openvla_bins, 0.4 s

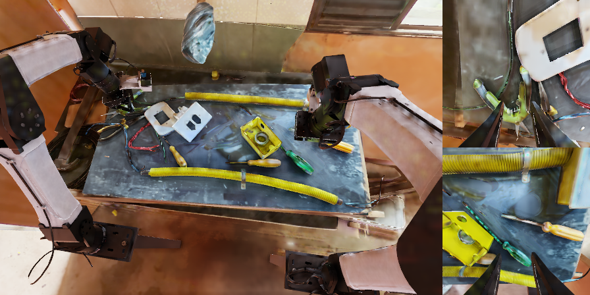R 228 -31 607, 4 23 97, 99 11 -6, 48. L -296 -143 742, 22 38 90, 17 89 -42, 44. Camera 638, -6 -40 -91

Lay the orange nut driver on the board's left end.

165 132 129 135 90 48 128 96 127 64 138 113 56 123
